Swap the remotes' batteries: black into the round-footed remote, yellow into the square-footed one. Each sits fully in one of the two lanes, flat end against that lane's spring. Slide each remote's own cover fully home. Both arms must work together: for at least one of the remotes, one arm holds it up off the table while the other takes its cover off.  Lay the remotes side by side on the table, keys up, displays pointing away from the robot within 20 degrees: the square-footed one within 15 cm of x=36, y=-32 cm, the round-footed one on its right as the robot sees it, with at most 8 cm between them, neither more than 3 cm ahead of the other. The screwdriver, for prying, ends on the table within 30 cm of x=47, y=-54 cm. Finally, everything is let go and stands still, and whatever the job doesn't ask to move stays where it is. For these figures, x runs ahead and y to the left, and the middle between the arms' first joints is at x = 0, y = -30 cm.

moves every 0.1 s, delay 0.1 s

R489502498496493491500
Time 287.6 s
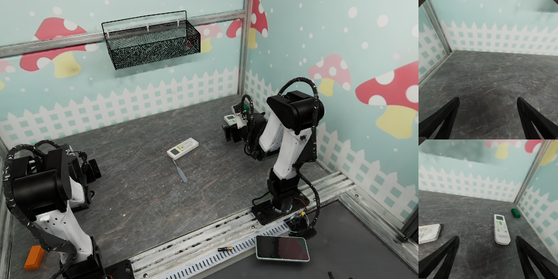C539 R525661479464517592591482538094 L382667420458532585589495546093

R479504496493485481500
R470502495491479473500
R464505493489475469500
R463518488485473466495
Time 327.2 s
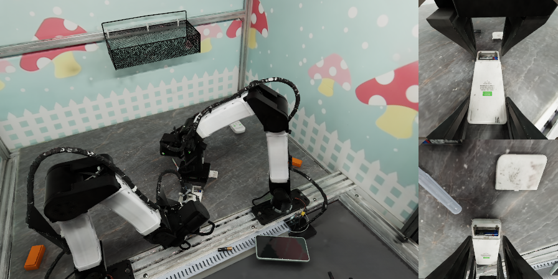C539 R487683409502600500599498486049 L483688387513558581599500484054

hold
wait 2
R499502500499500500500
R499504500499501499500
R499506500
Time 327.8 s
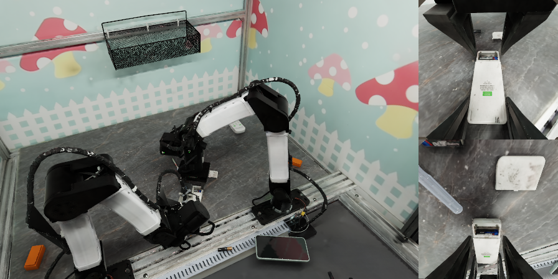C539 R487683409502600500599498485049 L483688387513558581599500484054

R500508500499500498500
R501508500
R501508500
R501510499
R500512499
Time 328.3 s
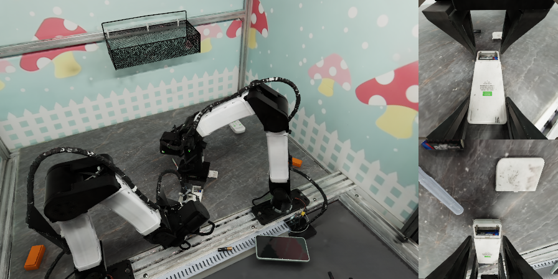C539 R487683410501600500599499485049 L483688387513558581599500484054

R500514499
R501515499
R501516499
R502516499
R503516498499499497500
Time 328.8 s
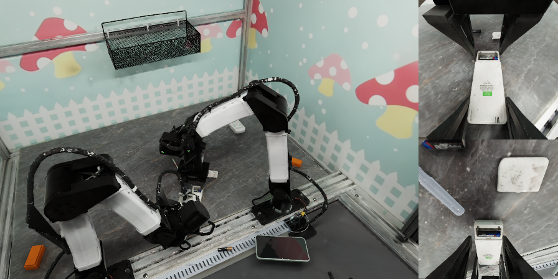C539 R486683410501600500599499485049 L483688387513558581599500484054

R504516498499499497500
R504515498499499497500
R504514498499499497500
R505513498499499497500
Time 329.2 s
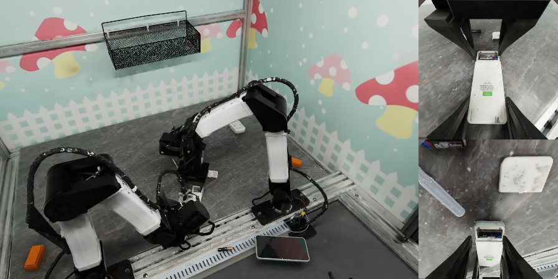C539 R486684410501600501599500484049 L483688387513558581599500484054

R505513498499499496500
R504511498499499497500
R502507498
R501503498499500500495
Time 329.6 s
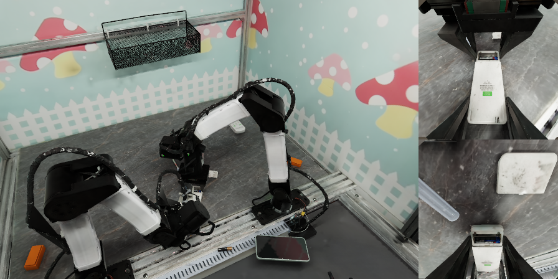C539 R487686410503600500599497484049 L483688387513558581599500484054

R501503499499500500495
R502503499499500499490
R502503498499500499490
R502503499499500499491
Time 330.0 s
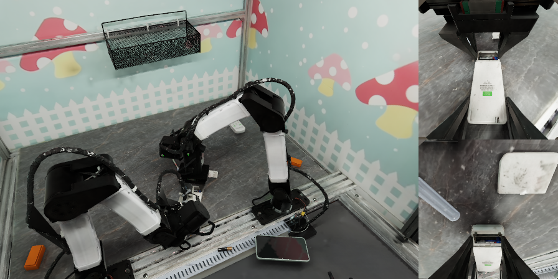C539 R487686410503600500599497484044 L483688387513558580599500484054

R502503499499500499495
R502503499499500499495
R502503498499500499495
R502503499499500499505
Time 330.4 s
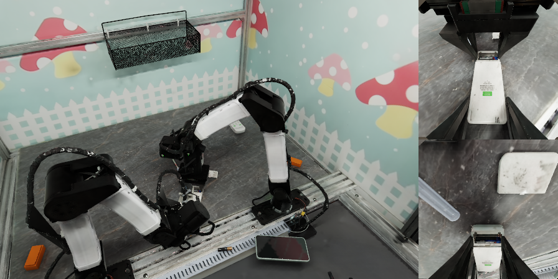C539 R487686410503600500599497484044 L483688387513558580599500484054

R502503499
R502503499
R502503499
R502503499
R502503499
R502503499
R502503499
R502503499
R502503499
R502503499
R502503499
R502503499500500499514
R502503499500500499513
R501503499500500499509
R499503499
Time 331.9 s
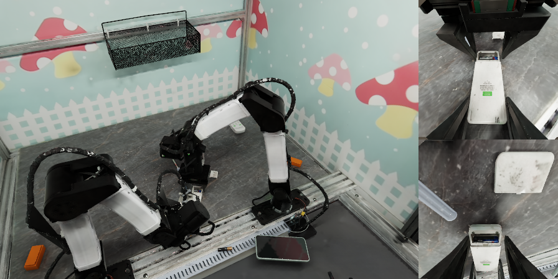C539 R488686409504600499599496484056 L483688387513558580599500484054

R499503500
R498503500
R497496500
R496490500500500501500
R496486500
R495482500
R495483501
R495485502
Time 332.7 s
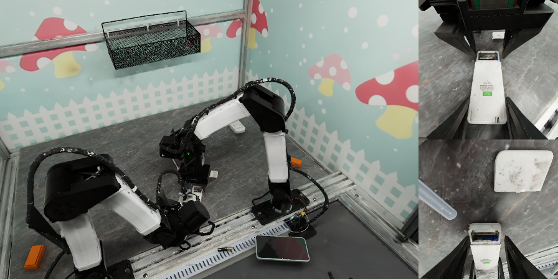C539 R487686409504600499599496484056 L483688387513558580599500484054

R498489501501500502496
R499492501
R499494501501500502495
R499495501
